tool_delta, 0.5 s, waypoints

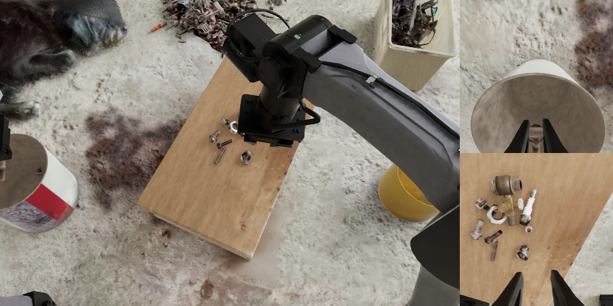R 54 540 305, -9 99 10, 99 10 -11, 31. L -416 556 286, -6 99 16, 99 4 12, 16. Camera 723, -1 89 46, 100 1 0

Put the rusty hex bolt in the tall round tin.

R493491514495494504501 L507494528501512480495
